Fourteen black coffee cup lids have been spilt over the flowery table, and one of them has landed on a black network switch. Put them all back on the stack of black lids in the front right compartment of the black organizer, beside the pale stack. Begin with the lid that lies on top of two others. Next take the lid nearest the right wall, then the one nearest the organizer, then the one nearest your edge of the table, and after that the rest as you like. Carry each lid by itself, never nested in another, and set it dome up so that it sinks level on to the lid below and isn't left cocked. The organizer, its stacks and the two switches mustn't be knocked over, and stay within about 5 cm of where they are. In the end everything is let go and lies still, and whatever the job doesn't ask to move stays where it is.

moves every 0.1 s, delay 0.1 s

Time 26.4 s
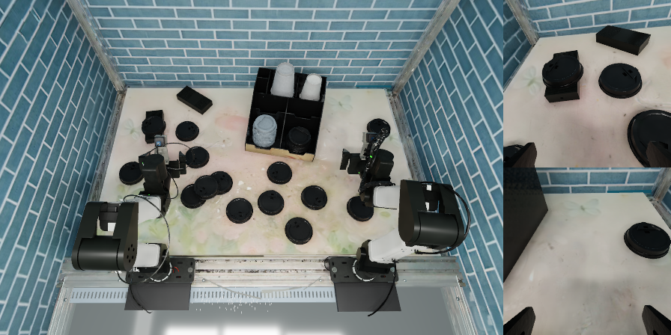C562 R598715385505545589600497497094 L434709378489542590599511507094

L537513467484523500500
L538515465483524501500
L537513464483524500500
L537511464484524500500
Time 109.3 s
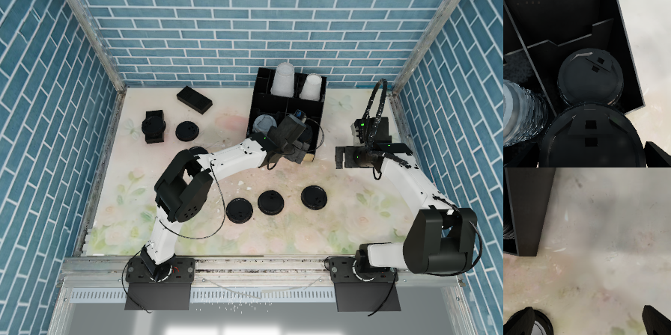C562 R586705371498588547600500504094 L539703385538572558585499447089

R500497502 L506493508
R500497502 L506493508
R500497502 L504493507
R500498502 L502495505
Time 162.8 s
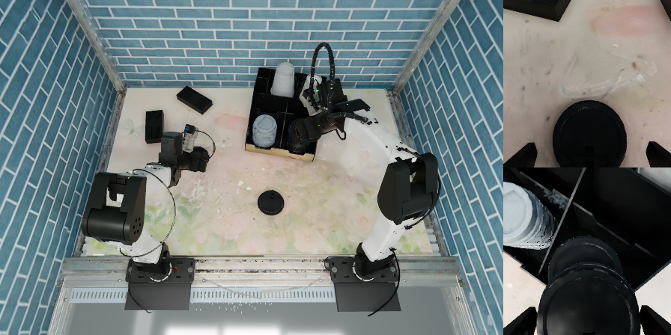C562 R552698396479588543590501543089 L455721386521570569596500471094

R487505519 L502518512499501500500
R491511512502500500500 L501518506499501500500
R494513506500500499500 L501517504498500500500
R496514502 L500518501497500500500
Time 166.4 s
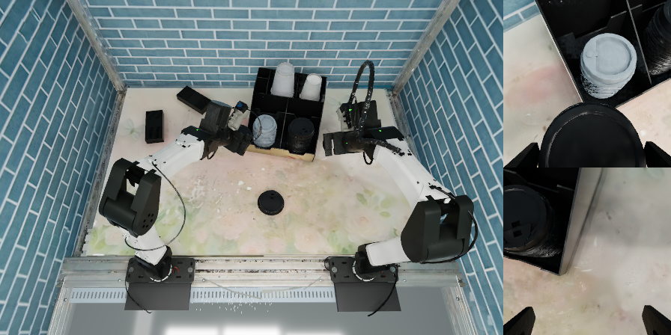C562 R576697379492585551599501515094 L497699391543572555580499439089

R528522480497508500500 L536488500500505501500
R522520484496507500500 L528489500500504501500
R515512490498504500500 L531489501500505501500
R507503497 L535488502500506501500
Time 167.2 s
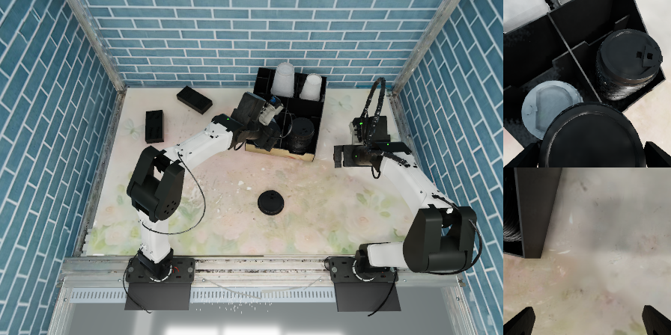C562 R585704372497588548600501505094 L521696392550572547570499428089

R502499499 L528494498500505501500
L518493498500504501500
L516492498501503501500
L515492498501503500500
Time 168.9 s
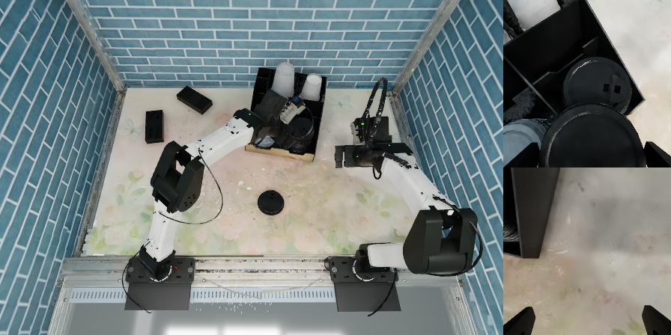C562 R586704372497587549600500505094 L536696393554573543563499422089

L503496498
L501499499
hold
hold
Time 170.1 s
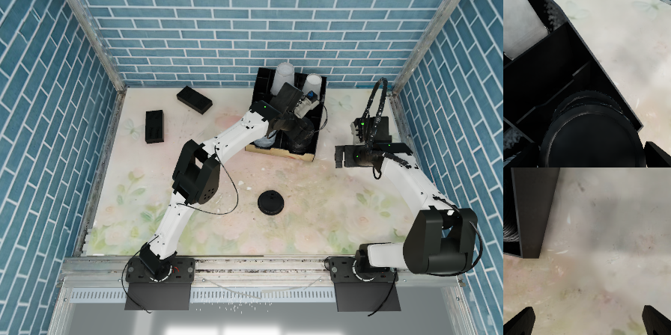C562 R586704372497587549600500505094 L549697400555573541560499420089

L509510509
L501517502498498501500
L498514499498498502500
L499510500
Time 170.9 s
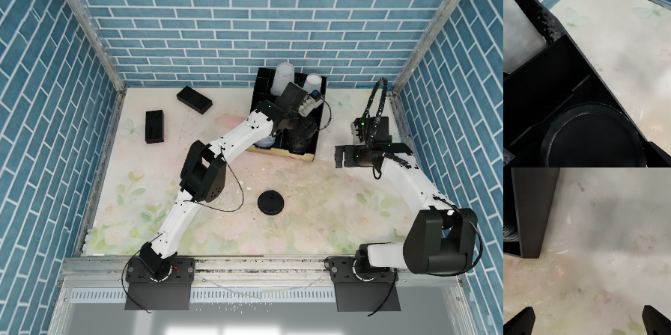C562 R586704372497587549600500505094 L551699402556572541560499420089

L499507500499498500514
L499507500499499500506
L499505500
hold
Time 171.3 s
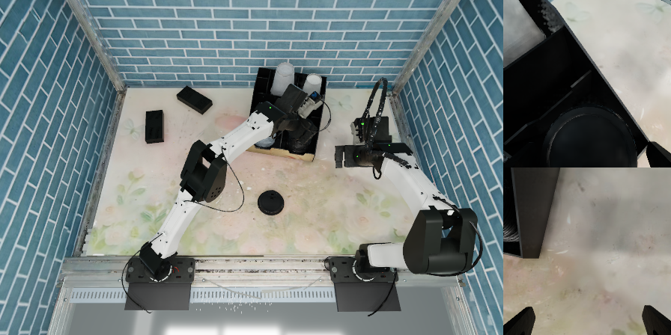C562 R586704372497587549600500505094 L551701402555573541561499421094

L500498502
L500498501
L501491502
L501485502
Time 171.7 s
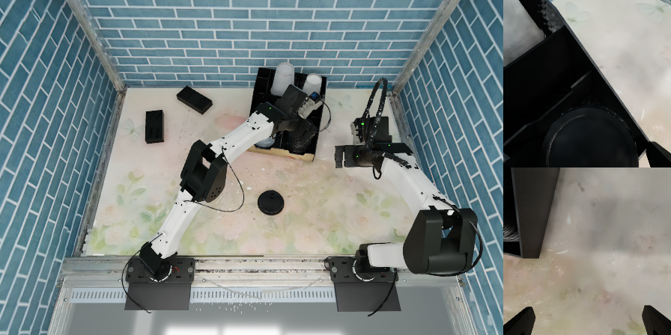C562 R586704372497587549600500505094 L551701402555573541561499421094

L500477501
L498471499
L498455496504500497500
L499442495508500493500
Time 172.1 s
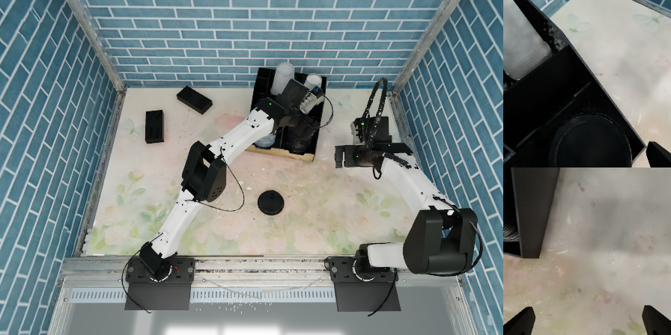C562 R586704372497587549600500505094 L552694403557570543561499421094

L491439481509500492500
L483427467510501491500
L486429473510501491500
L489441476510501490500
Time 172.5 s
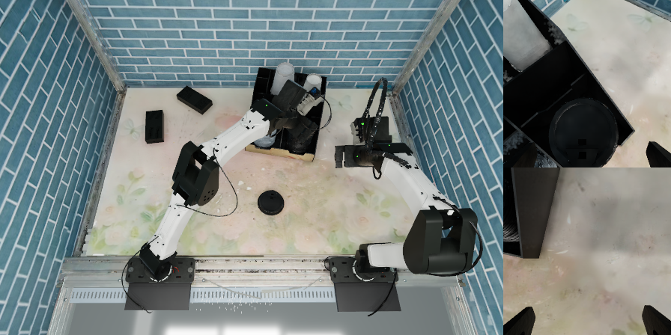C562 R586704372497587549600500505094 L547686395557569544561500421094

L488469476507500493500
L487492479503500497500
L488496477503501498500
L489491477504501496500
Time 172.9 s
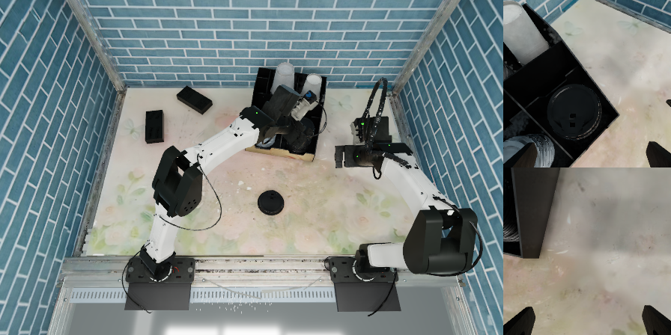C562 R586704372497587549600500505094 L544687388559568544560500420094

L490482481505500495500
L491479480506500494500
L491482479506500494500
L485493471504501495500
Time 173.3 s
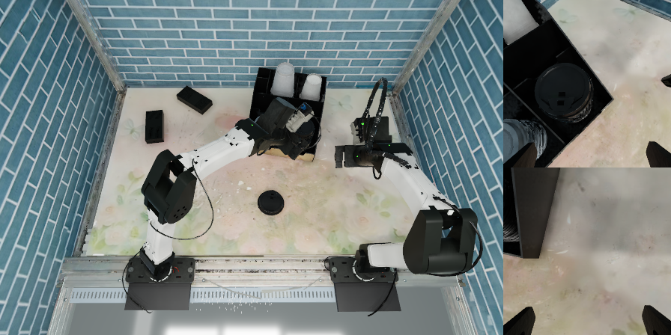C562 R586704372497587549600500505094 L540690381558568544560500420094

L485497469504501496500
L486497471504501495500
L487496472505501495500
L487496473505500494500
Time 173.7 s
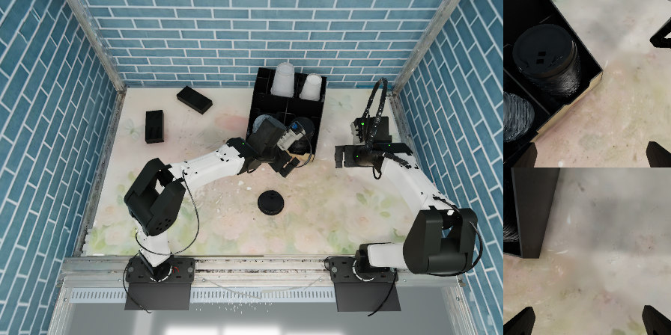C562 R586704372497587549600500505094 L533699368558570541558500419094

L487497473505500494500
L488498474505500494500
L489499475505500494500
L488501474504500495500
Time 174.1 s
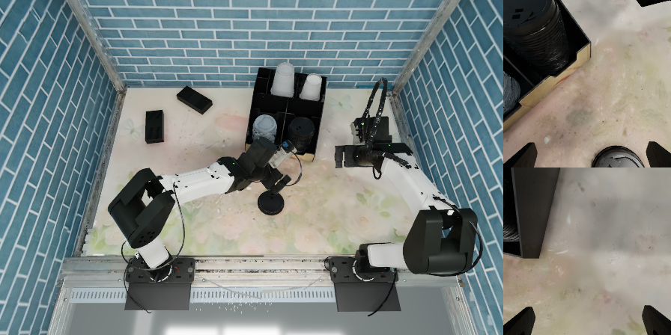C562 R586704372497587549600500505094 L528705359559570541558499418094

L488503474503500496500
L492497483503500496500
L492498483502500497500
L492500483502500497500
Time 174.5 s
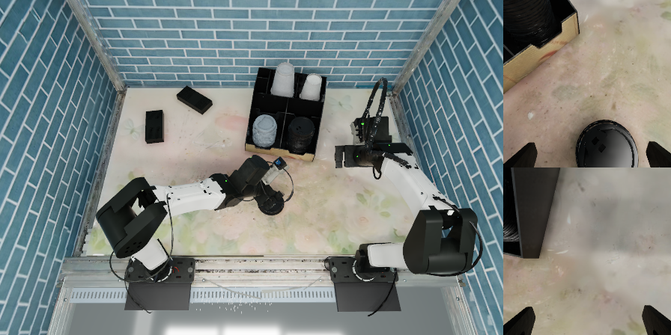C562 R586704372497587549600500505094 L523711350559571540557499418094

L491503482502501498500
L492504484501501499500
L495501490
L496498492502500498500
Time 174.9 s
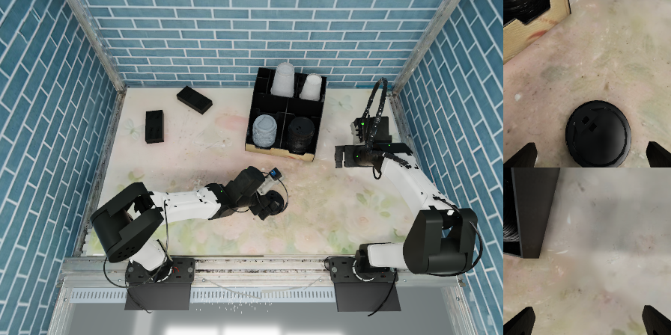C562 R586704372497587549600500505094 L519717343558572538556499417094

L497497493502500498500
L498495495
L499495496502500498500
L499495497
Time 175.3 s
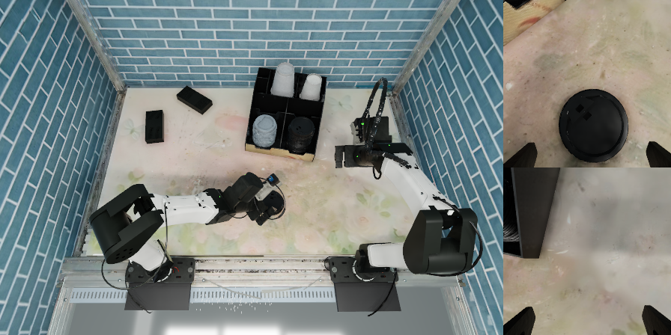C562 R586704372497587549600500505094 L517719340557573537555499417094

L499495497501500499500
L498495496
L499495497
L499494498
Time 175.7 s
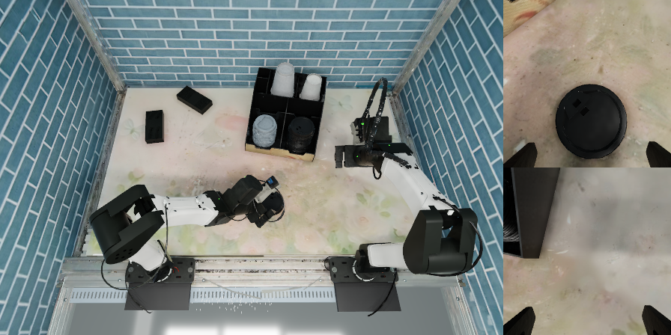C562 R586704372497587549600500505094 L517721339557574537555499417094

L500492500
L501490501
L501490501
L501490501
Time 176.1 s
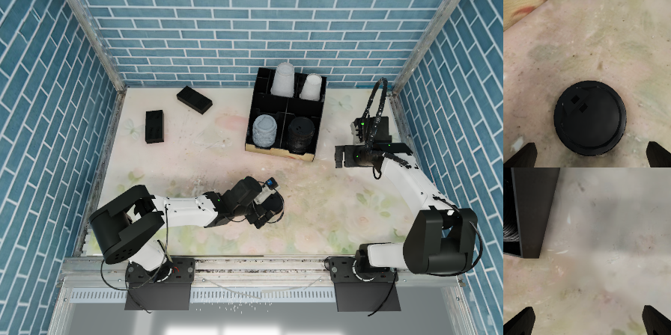C562 R586704372497587549600500505094 L516721338557574537555499417094

L501492501
L500496500
hold
hold
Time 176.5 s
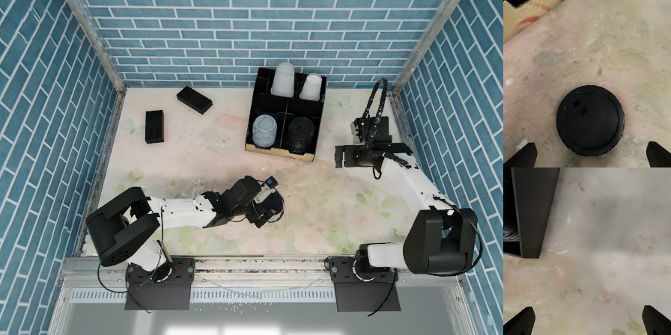C562 R586704372497587549600500505094 L517719339558572538555499417094

hold
L512498508502500497500
L524497517504499494500
L527496518504499494500
L526506517503500496500
L522513515502500497500
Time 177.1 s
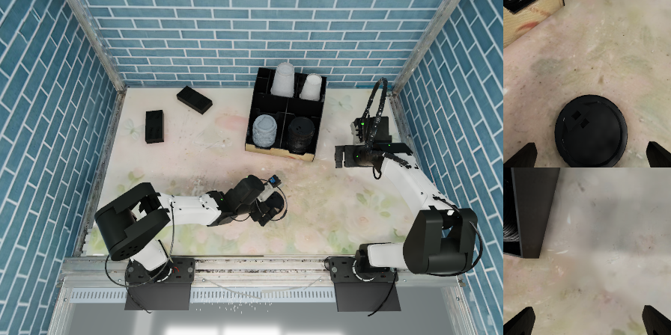C562 R586704372497587549600501505094 L521720342560570540556500417094

L514521510500500500500
L507524505499500501500
L504517503499500501500
L503515502499500501500
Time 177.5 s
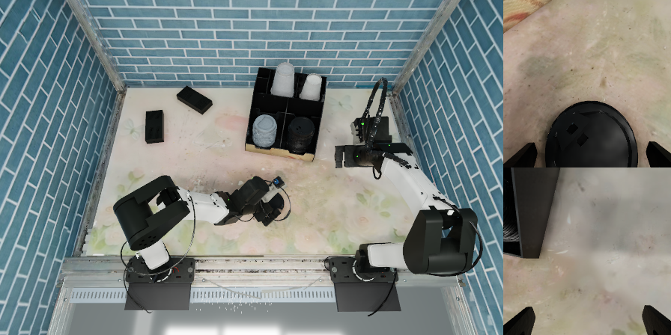C562 R586704372497587549600501505094 L523727343558571539556500417094

L501513501
L500511501
L501508501
L501507501
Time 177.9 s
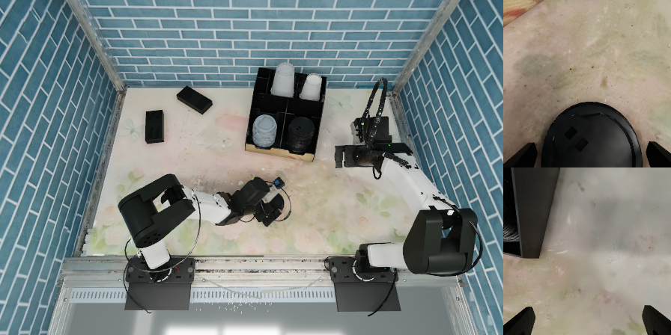C562 R586704372497587549600501505094 L523728343558572539556500417094

L500508501
L500508501
L500506500499500501495
L500503501500500500495
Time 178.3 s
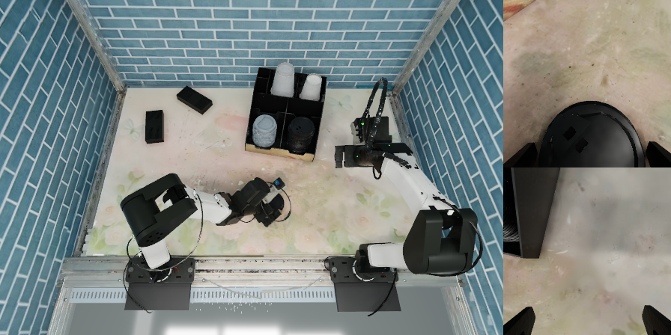C562 R586704372497587549600501505094 L523730343557572538556500417093

L501500501500500500495
L501500501500500500495
L500500501500500500495
L500500501500500500495
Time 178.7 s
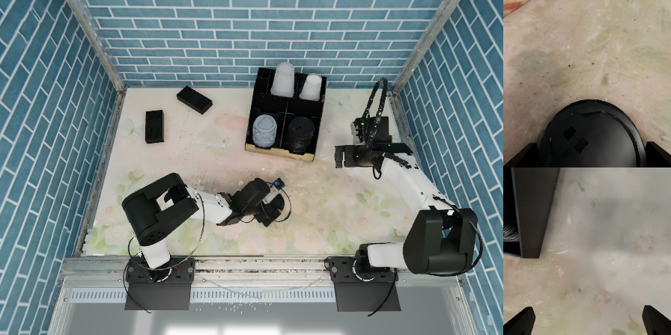C562 R586704372497587549600501505094 L523730343557572538556500417091

L502482501501500498508
L503464502502500497500
L505451507502499497500
L508441513503498496500
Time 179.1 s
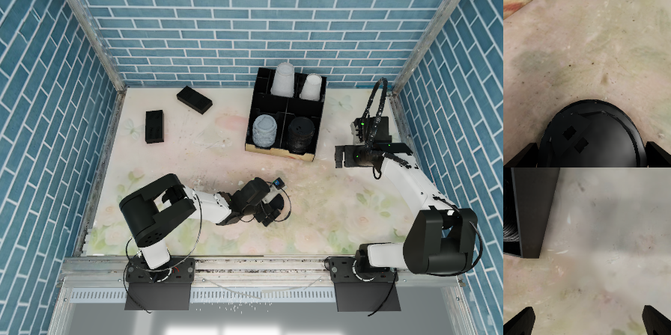C562 R586704372497587549600501505094 L523727343558572538556500417091

L508453518501496499500
L503471520498495503500
L499484524496493506500
L499488528496493506500
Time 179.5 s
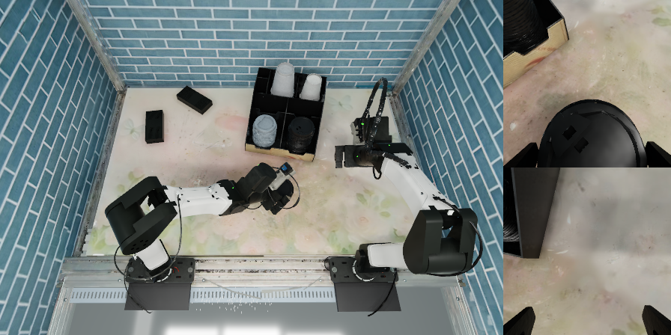C562 R586704372497587549600501505094 L529710350560568542558499418091

L501489530496493506500
L502487530497493505500
L504483531497493504500
L504482532498493503500
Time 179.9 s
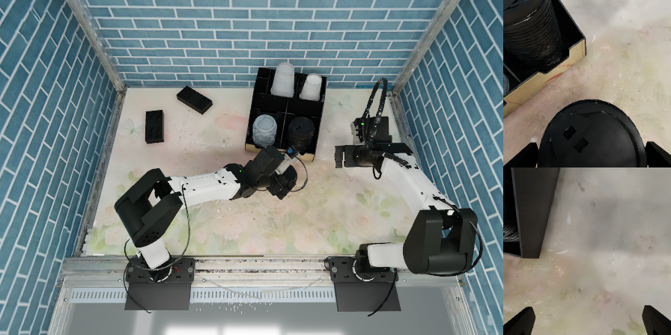C562 R586704372497587549600501505094 L532706359556570544562499422091

L504483533498493503500
L503484533498493503500
L503485533498493503500
L503484533498493503500
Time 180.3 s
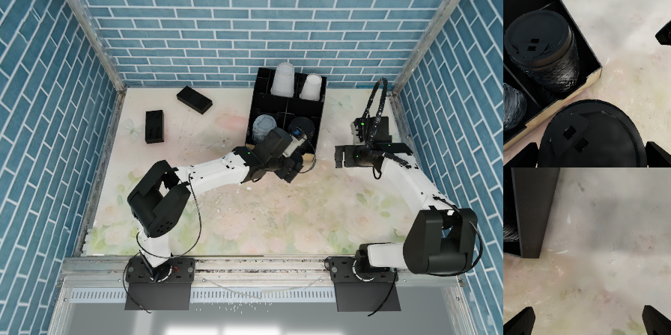C562 R586704372497587549600501505094 L537700370554570547567499425091

L502486532498493503500
L500489528498493503500
L498493523498494504500
L495497514498496504500
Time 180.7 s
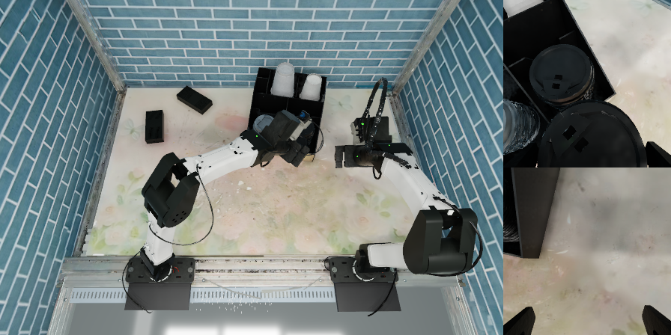C562 R586704372497587549600501505094 L540695380551570550571499429091

L495498512498496503500
L494498512498496503500
L496497514499496502500
L496496514499496502500
